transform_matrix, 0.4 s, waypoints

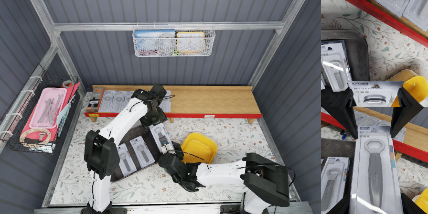R 270 27 124, 88 24 -41, 33 -93 18, 68. L 367 74 167, 16 -13 -98, 39 -90 18, 68. Camera -107 54 902, 62 -1 -78, -2 -100 -1
right matrix: 0.341 0.334 0.879 0.270 0.296 -0.925 0.237 0.027 0.892 0.179 -0.415 0.124; gripper: 0.068
left matrix: 0.908 0.387 0.162 0.367 0.408 -0.904 -0.131 0.074 0.096 0.185 -0.978 0.167; gripper: 0.068

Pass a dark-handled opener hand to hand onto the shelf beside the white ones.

right matrix: 0.342 0.334 0.878 0.270 0.298 -0.925 0.236 0.027 0.891 0.181 -0.416 0.124; gripper: 0.054
left matrix: 0.908 0.386 0.163 0.364 0.408 -0.903 -0.131 0.074 0.097 0.186 -0.978 0.176; gripper: 0.084
